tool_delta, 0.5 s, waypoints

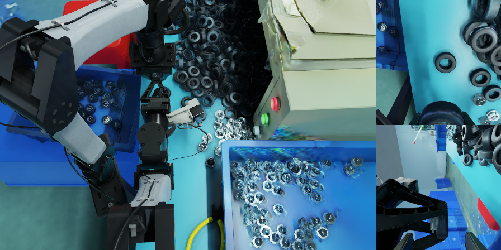R -76 631 367, -2 1 100, -1 100 -1, 53. L -78 628 400, 0 100 -1, 100 0 3, 37. Camera 744, 0 92 38, 100 0 0

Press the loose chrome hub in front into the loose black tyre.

R500502523497500500499 L500500501500499500489
